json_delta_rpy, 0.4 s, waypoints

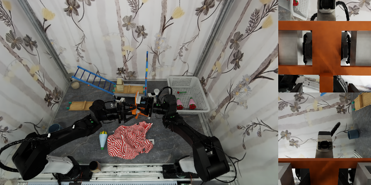R 296 -60 269, 25 97 -3, -18 1 -98, 31. L 247 -40 277, 16 -99 -5, 18 -2 98, 59. Camera -123 -67 891, 63 0 -77, -1 -100 0

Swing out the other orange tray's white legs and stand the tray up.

{"right": {"position": {"x": 0.0, "y": 0.0, "z": -0.2}, "grip": 0.21}, "left": {"position": {"x": 2.8, "y": -1.9, "z": 0.9}, "rotation": {"roll": -0.5, "pitch": -0.3, "yaw": 0.3}}}
